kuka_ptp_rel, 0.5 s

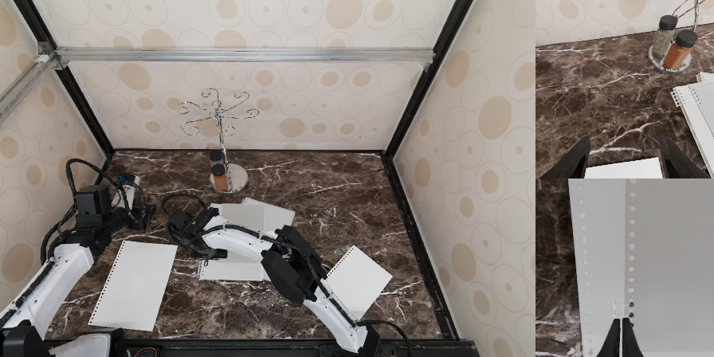R joints 59 134 112 -61 15 60, 286 88 40, 28 -3 -96, -4 -100 2, 5. L joints 3 67 45 -15 13 9, 358 283 181, 78 -18 -60, -22 -98 1, 67. Camera -124 -57 886, 64 -2 -77, -1 -100 1

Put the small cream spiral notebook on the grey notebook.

R: PTP_REL {A1 0.35, A2 0.17, A3 0.90, A4 -0.49, A5 0.00, A6 0.27}
R: GRIP(0.0)
